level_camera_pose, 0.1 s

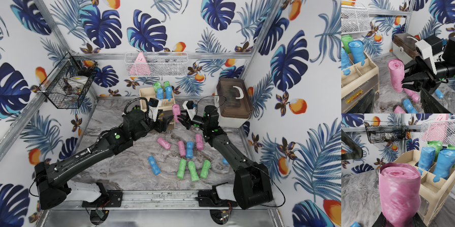R 33 598 469, -88 12 46, 46 3 88, 27. L -24 529 416, 67 24 71, 74 -16 -65, 67. Camera 886, 0 78 62, 100 0 0
R508649367412512546546503588027 L494632354567524571574484435067

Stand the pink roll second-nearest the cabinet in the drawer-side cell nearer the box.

R509648367412510547547502588000 L494632354567523571574484435068
